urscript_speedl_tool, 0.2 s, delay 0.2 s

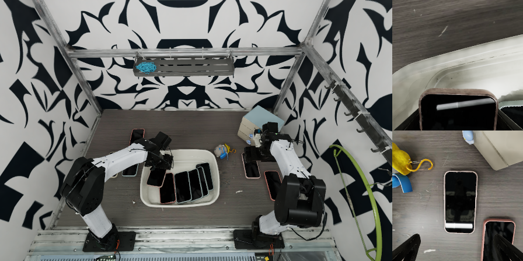R 288 772 454, -3 96 28, 100 3 3, 90. L -170 821 447, 1 96 28, 99 3 -14, 78. Camera 885, 0 78 63, 100 0 0

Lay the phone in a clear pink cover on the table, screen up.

speedl(in_tool([0.000, 0.000, 0.000, 0.00, 0.00, 0.00]), a=5) # right
rq_move(0) # right
speedl(in_tool([-0.072, -0.111, -0.058, 0.01, 0.03, -0.10]), a=5) # left
rq_move(87) # left
